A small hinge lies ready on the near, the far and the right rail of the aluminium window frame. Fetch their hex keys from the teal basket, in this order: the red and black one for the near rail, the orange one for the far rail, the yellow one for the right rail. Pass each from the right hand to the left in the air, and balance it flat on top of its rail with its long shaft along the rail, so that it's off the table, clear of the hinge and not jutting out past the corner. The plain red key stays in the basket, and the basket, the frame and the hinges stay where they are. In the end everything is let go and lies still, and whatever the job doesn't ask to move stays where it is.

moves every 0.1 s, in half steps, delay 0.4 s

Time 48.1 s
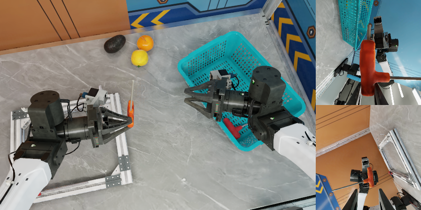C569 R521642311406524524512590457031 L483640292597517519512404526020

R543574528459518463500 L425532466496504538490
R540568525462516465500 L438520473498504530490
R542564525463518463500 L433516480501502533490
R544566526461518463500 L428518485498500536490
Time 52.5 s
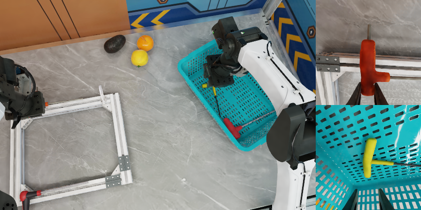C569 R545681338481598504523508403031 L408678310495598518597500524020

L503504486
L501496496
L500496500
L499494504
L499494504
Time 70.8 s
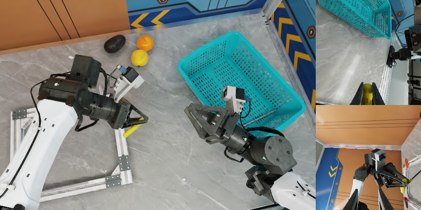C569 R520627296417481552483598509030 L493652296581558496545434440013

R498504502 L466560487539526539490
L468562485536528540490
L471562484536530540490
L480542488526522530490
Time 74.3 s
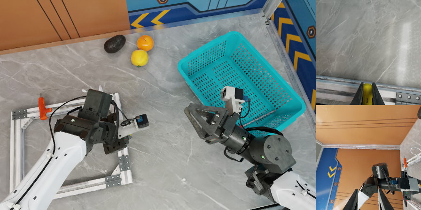C569 R520628296417482552484598507030 L481680291543589514530500405013

L503522507
L501522504
L501520504
L501518504
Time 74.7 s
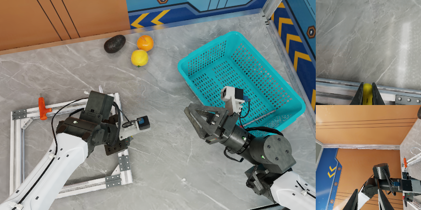C569 R520628296417482552484598507030 L482681291544589514530501404013

L501518504494496499490
L502518502494498499490
L500518502
L502508502
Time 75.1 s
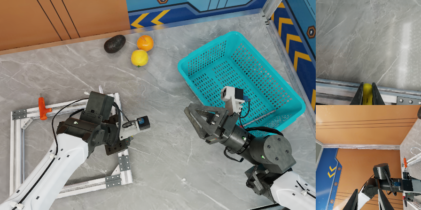C569 R520628296417482552484598507030 L482682291544589515530501405014

hold
L501494504
L502494502
L502494502
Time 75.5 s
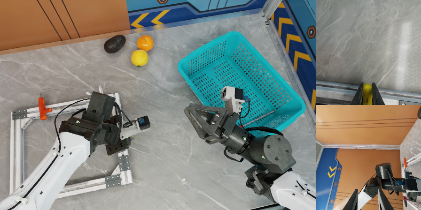C569 R520628296417482552484598507030 L482685291543589513531499405014

L502496502
L502496502
L502496502
L502496502
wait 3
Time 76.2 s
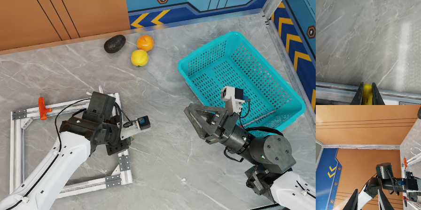C569 R520628296417482552484598507030 L482684291544589513531499405014

hold
L498502502502498500490
L497502503
L497504503
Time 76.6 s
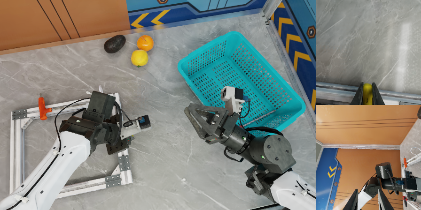C569 R520628296417482552484598507030 L482684291544589513531499405014

L498508500502498502490
L498508500
L498508498
L495510497
L495510497
L495510497500498502514
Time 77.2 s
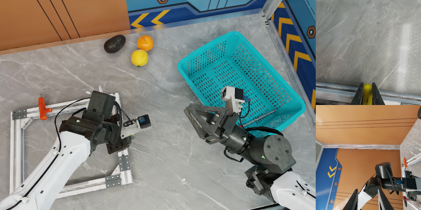C569 R520628296417482552484598507030 L482684292545588514531500405014

L493510494499498504512
L493510494499498504510
L495508495
L496504499
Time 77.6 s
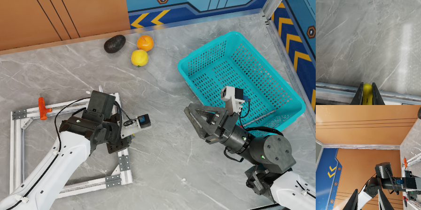C569 R520628296417482552484598508030 L483684292545588515531501405014

hold
L498498500
L498496498
L500478498
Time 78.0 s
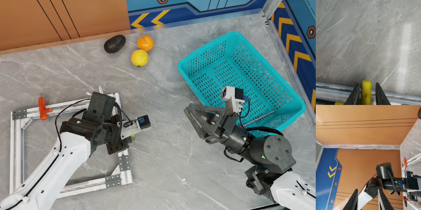C569 R520628296417482552484598508030 L482685292544589515532500405024

L501462496
L497428495
L492392498
L488366498
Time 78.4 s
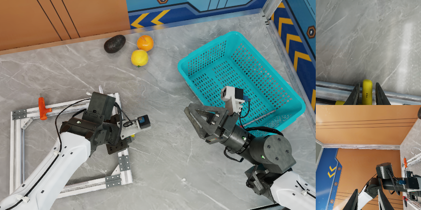C569 R520628296417482552484598508030 L482685292543589515532501405024

L484362490
L483400484
L484438480
L490470479494504499500
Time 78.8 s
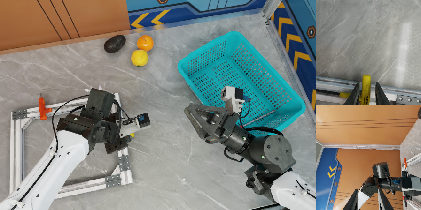C569 R520628296417482552484598508030 L482675292543589515532501405024

L495480485
L499476494
L502474500505504497500
L503474503505504497500
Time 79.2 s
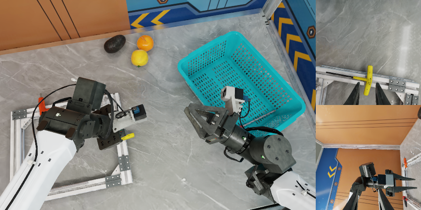C569 R520628296417482552484598508030 L479665291542589515533500406024

L503474503505504497500
L503478503505502497500
L502486498
L501490496
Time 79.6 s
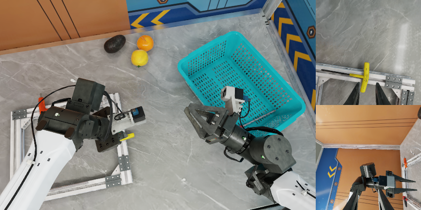C569 R520628296417482552484598508030 L479665290542590514533499406024

L500492498
L500496498
hold
hold
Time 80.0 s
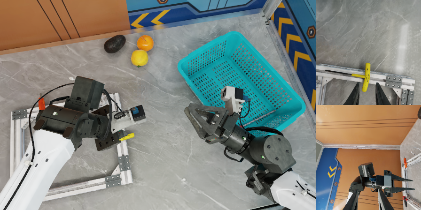C569 R520628296417482552484598508030 L479663291543589515532500405024

hold
hold
hold
hold
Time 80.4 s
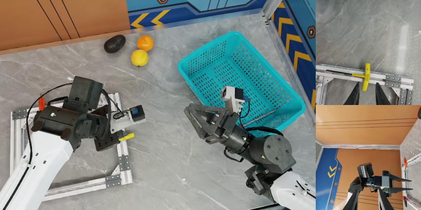C569 R520628296417482552484598508030 L479662291543589515532501405024

hold
hold
hold
hold
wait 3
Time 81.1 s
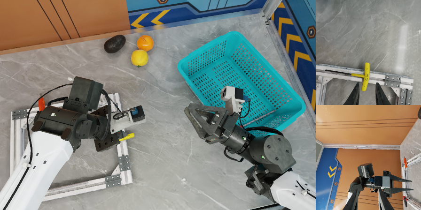C569 R520628296417482552484598508030 L479662290543589515532500405024

done
